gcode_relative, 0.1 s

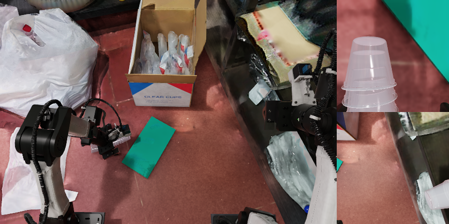R 272 -324 467, 50 0 -87, 1 -100 1, 94. L 308 188 22, 5 -38 -92, -93 -35 10, 84. Camera 17 -36 1055, 39 1 -92, 1 -100 0

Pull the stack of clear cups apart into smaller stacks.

T2 G91 G1 X-1.4 Y-0.9 Z-2.3 A-3.4 B-0.8 C0.0 S83.9
